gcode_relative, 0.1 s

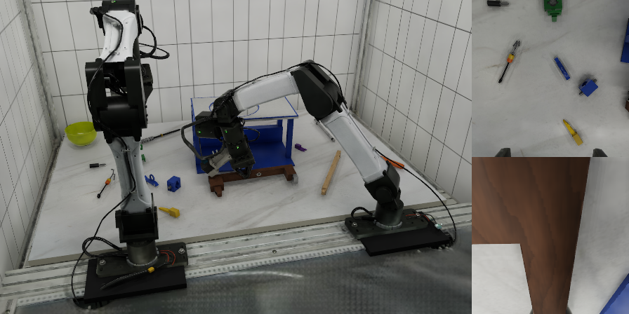R 281 -4 30, 15 -27 -95, 99 0 15, 12. L 278 292 284, 34 1 -94, 7 -100 1, 51. Camera -759 259 685, 85 -19 -49, -22 -98 0

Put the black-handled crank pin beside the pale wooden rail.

T1 G91 G1 X-1.6 Y-7.3 Z11.5 A0.8 B-0.1 C-1.8 S0.0
T2 G91 G1 X6.3 Y4.2 Z-7.3 A-0.3 B0.1 C2.9 S50.6
